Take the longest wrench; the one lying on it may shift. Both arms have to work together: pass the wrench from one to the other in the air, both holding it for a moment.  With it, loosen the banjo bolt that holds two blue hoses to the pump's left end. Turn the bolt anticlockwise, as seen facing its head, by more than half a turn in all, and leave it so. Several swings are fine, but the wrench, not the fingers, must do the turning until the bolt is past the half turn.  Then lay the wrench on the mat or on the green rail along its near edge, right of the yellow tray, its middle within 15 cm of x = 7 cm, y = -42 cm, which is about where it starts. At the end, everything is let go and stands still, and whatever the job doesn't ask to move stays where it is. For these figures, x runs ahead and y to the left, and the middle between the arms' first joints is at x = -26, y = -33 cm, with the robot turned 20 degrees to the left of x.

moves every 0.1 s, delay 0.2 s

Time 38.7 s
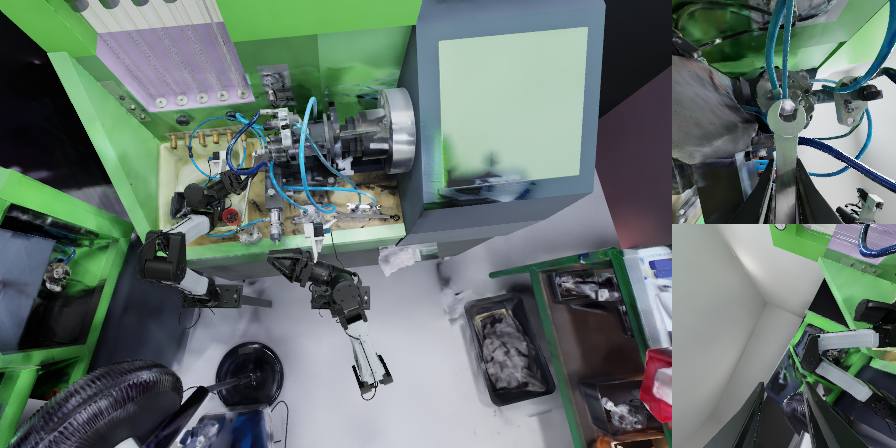C575 R461701283408472526485590541042 L437755361587489548498402480022

L510492498
L509501499
L509505499
L509506499
L509509499
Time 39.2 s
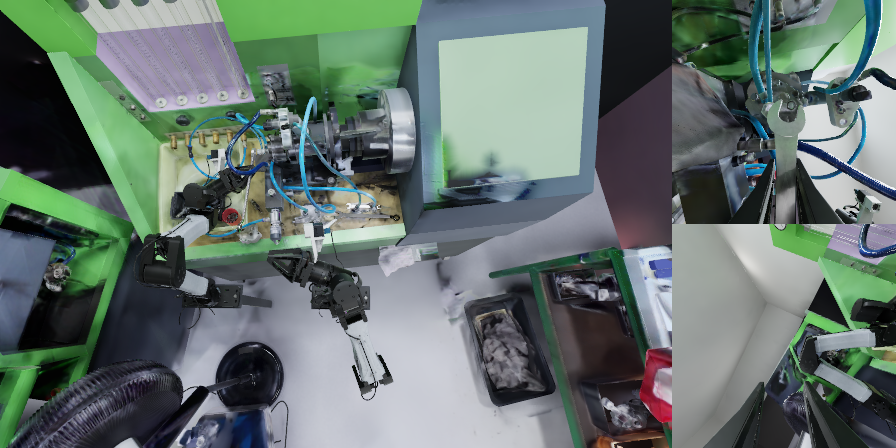C575 R461701283408472526485590541042 L438751361586487549498403478022

L508512500
L508513499
L508513500498503499490
L508512499498503499490
L508510499498503499490
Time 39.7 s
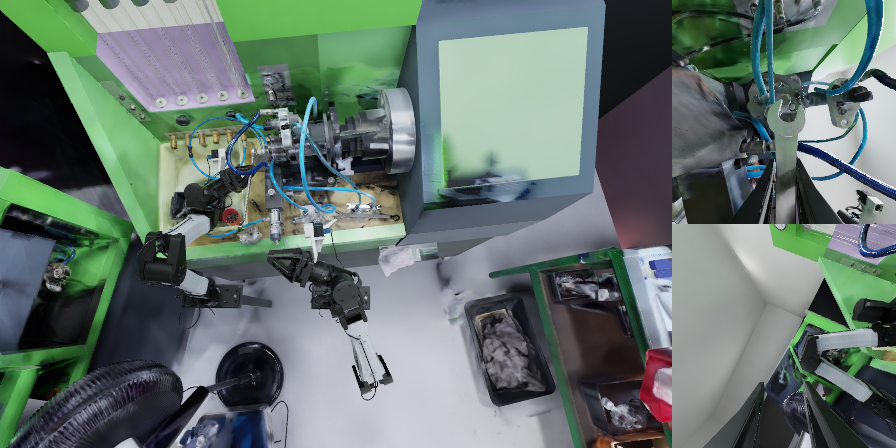C575 R461701283408472526485590541042 L438752362586486549498403477022

L508508498498503500490
L508507497498503500490
L507507497498503500490
L507507497498503500490
L507507497498502500490
L507506497498502500490
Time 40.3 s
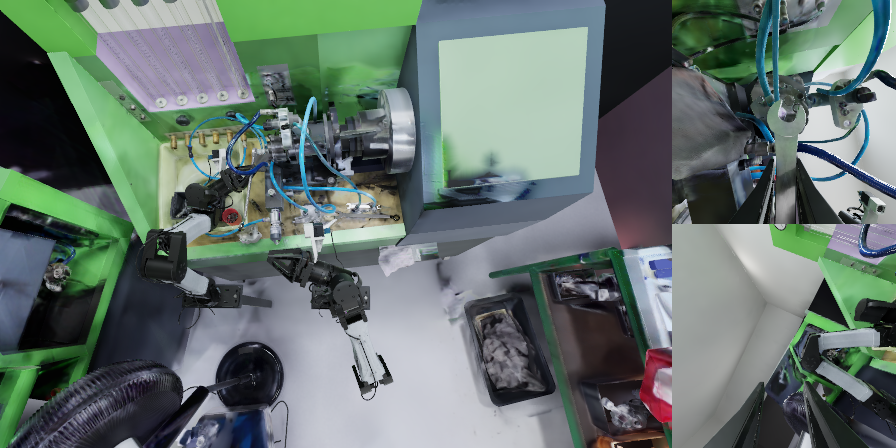C575 R461701283408472526485590541042 L438754363586486549498403477022

L506504496499503500490
L506504495499503500490
L505503495499503500490
L505503495499503500490
L505503495499503500490
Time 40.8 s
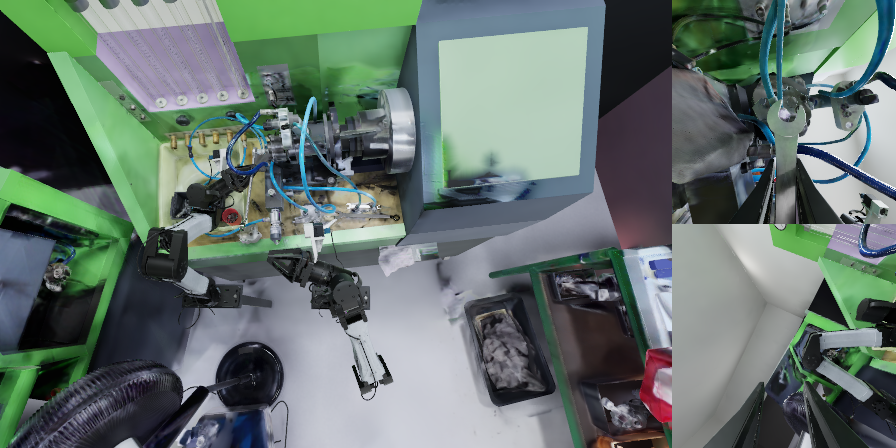C575 R461701283408472526485590541042 L438754363585486550497403477022

L500503494499503500490
L494503493499504501490
L490503492499504501490
L487503492499504501490
L486501493
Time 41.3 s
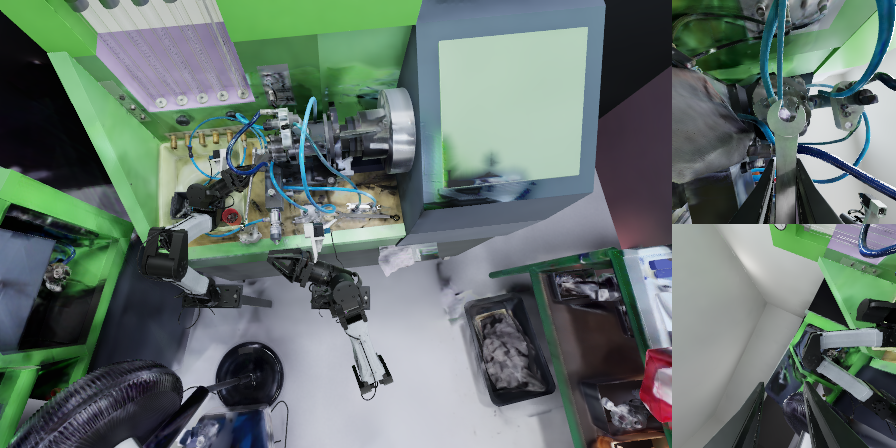C575 R461701283408472526485590541042 L438755363586486549497403478022

L487502496
L487503499
L490500503503496500490
L493498505503495500490
L492496508502494499490
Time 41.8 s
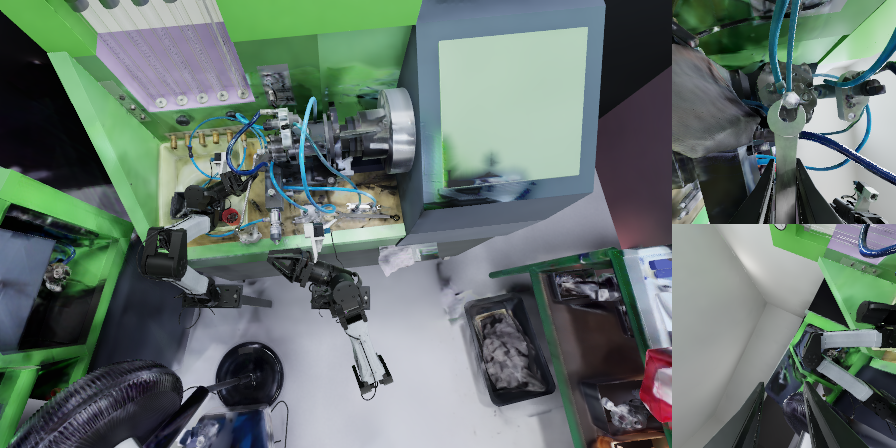C575 R461701283408472526485590541042 L438757359590488542496402480022

L490496509502493499490
L488496510502492499490
L487496510502492499490
L487496510502492499490
L487496511502492499490
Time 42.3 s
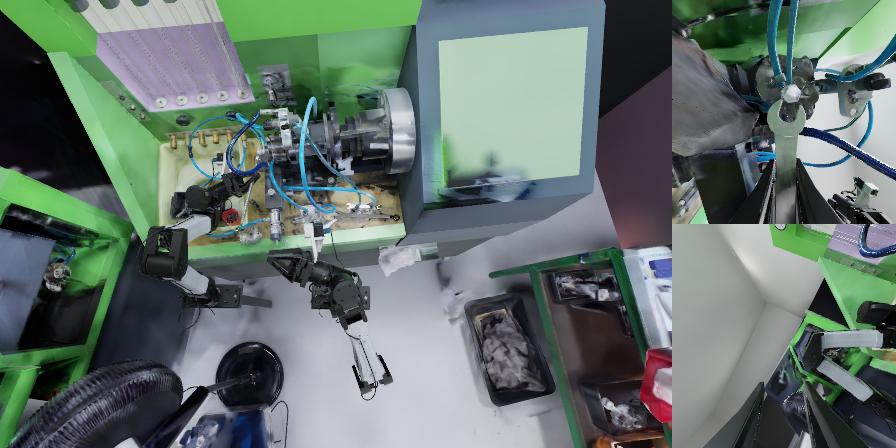C575 R461701283408472526485590541042 L439757358591488541496402480022

L488497510502492499490
L489497508502493499490
L492498506502495500490
L495498504502497500490
L499498501
hold
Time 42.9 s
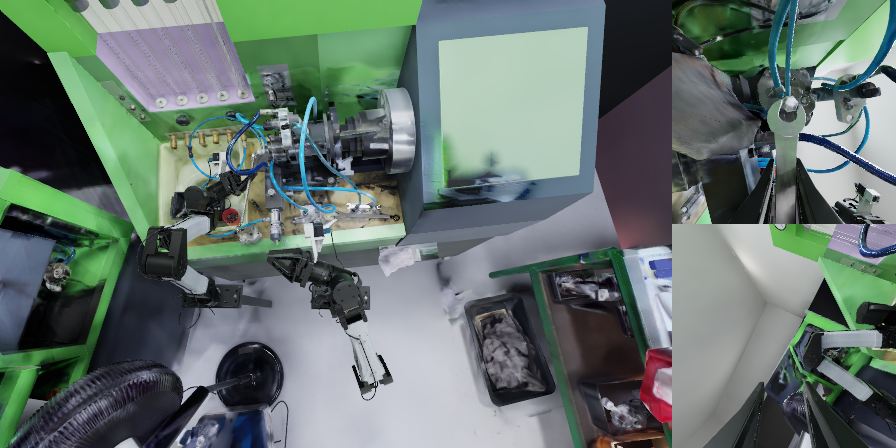C575 R461701283408472526485590541042 L436757361587487547497402479022

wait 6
L503499500502502500490
L505499500504502501490
L507498500504502501490
L508499501503502501490
L507496501
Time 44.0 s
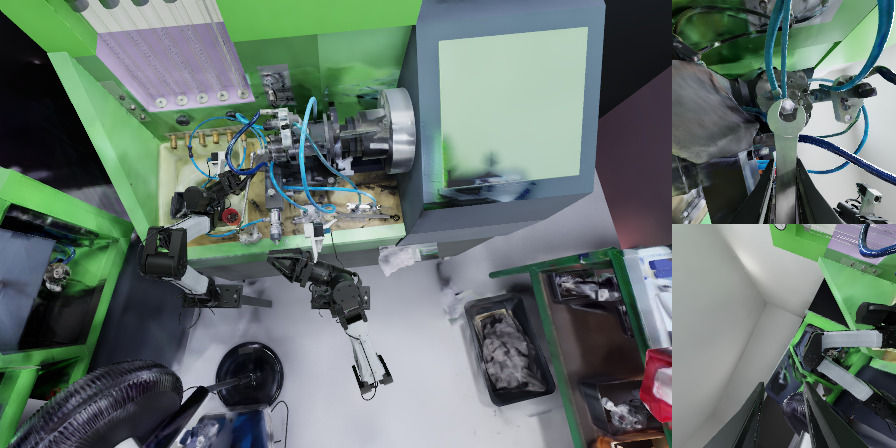C575 R461701283408472526485590541042 L436756361587486547497403476022

L507493501
L506490501
L506487500
L506486499
L507484498
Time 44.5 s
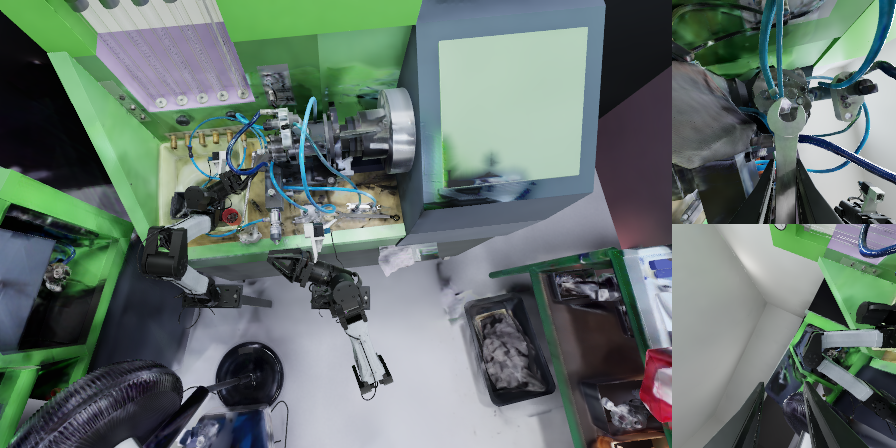C575 R461701283408472526485590541042 L437755361588486546497403475022

L508487499
L510491499
L509497500
L509501499
L509502499
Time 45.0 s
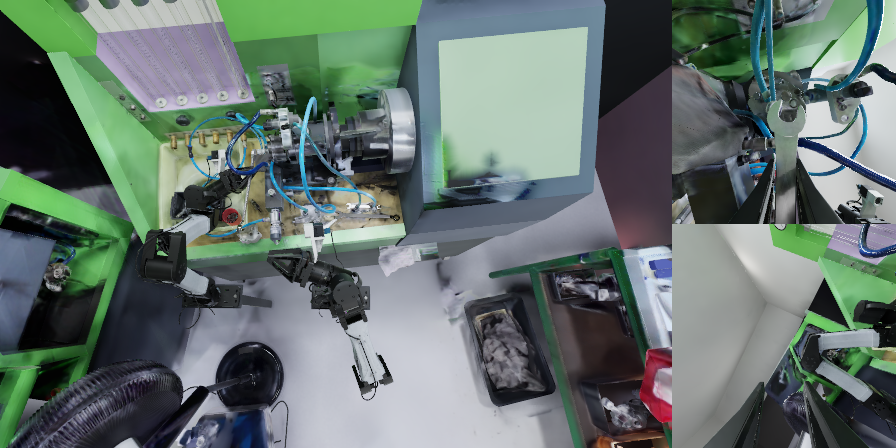C575 R461701283408472526485590541042 L437753361587485548498403474022

L509505499500503500490
L508508500500503500490
L508509500499503500490
L508509500499504500490
L508507500499504500490
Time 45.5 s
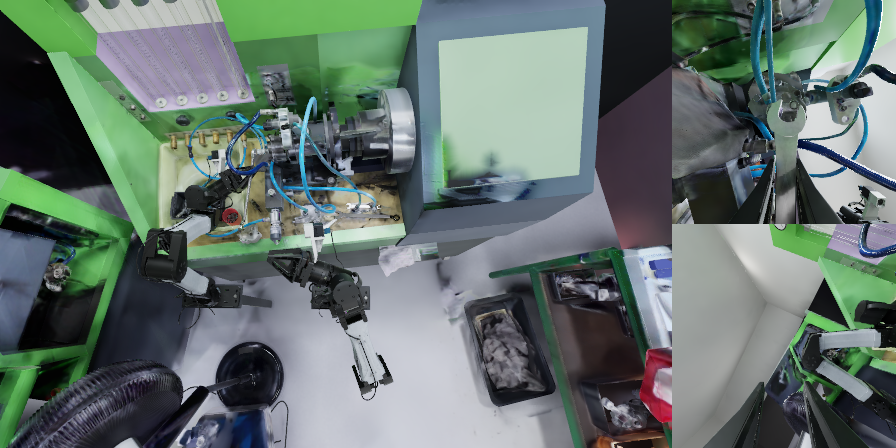C575 R461701283408472526485590541042 L438754362586485548498404474022

L508506499499504500490
L508504498499504500490
L508502498499504500490
L508502498499504500490
L507501498499504500490
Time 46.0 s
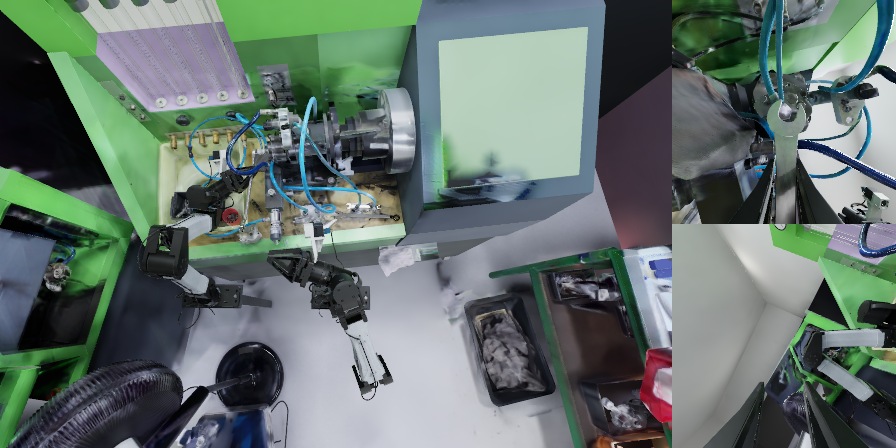C575 R461701283408472526485590541042 L438755363586485548498404474022

L507501498499504500490
L506500497499503500490
L505499497500503501490
L501498498
L501498498
L501498498
